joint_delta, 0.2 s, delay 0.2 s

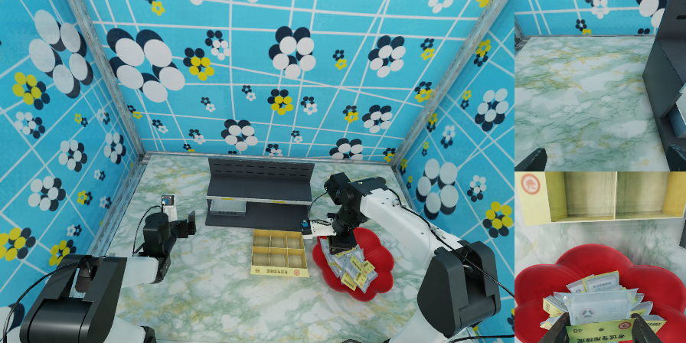R joints 19 100 81 -73 -5 -71, 288 -189 110, -7 8 -99, 100 0 -7, 46. L joints -1 89 22 43 -2 -2, 388 304 82, 92 2 -40, 2 -100 1, 93. Camera -51 45 797, 67 0 -74, 3 -100 3

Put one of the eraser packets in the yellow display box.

R684665683517599700496
